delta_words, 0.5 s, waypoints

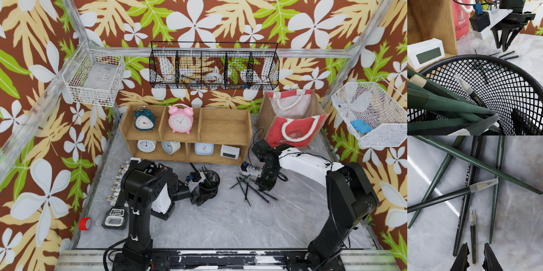R 263 831 406, 0 100 0, 54 0 84, 19. L 30 825 406, 92 19 35, 35 -1 -94, 83. Camera 872, 1 77 64, 100 -1 0

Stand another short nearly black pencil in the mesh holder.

R down 34 near 2 tipaway 0 close 1 L right 0 close 5
